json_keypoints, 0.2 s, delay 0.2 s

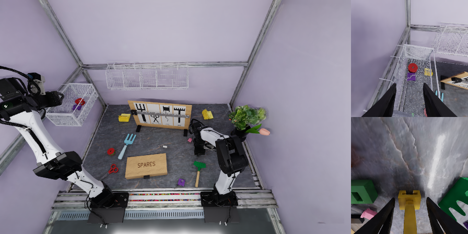R 284 -217 17, 0 1 -100, -100 1 0, 59. L 388 525 438, 85 15 -50, 17 -99 -1, 50. Camera -120 -66 886, 63 0 -77, -1 -100 -1
{"right": {"points": [284.3, -218.1, 137.3, 323.6, -217.2, 17.2, 244.3, -216.6, 17.4]}, "left": {"points": [286.0, 507.8, 497.9, 394.0, 490.8, 437.3, 382.3, 559.9, 437.7]}}

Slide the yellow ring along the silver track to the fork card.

{"right": {"points": [284.5, -218.3, 137.2, 312.9, -217.2, 17.2, 256.2, -216.7, 17.2]}, "left": {"points": [285.9, 507.6, 498.2, 393.7, 490.9, 437.4, 382.2, 559.4, 437.9]}}
